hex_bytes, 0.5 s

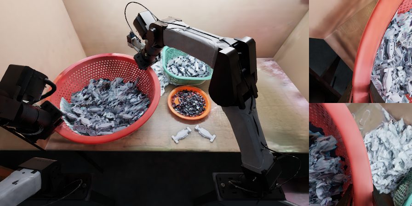R -53 422 536, -33 85 41, 69 -8 72, 26. L -317 424 233, -11 94 34, 61 -21 77, 23. Camera 568, 0 79 61, 100 0 0

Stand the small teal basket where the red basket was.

7F87F58077FF7FE7F225B7EA7F37E97E87E882025E
